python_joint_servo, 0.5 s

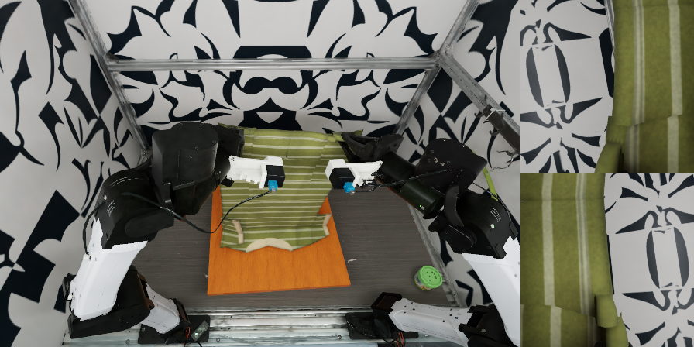R joints 39 64 100 -40 6 -80, 254 -117 527, 83 55 -9, 17 -9 98, 11. L joints -60 86 139 -69 -37 87, 241 99 555, 91 -36 -23, -17 18 -97, 11. Camera -125 68 897, 62 -2 -78, -2 -100 1
right.servo_j([0.688, 1.125, 1.744, -0.705, 0.110, -1.395])
right.gripper.move(0.011)
left.servo_j([-1.052, 1.495, 2.425, -1.202, -0.641, 1.520])
left.gripper.move(0.011)

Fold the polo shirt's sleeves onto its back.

right.servo_j([0.672, 1.132, 1.742, -0.671, 0.081, -1.379])
right.gripper.move(0.000)
left.servo_j([-1.035, 1.502, 2.453, -1.187, -0.640, 1.518])
left.gripper.move(0.000)
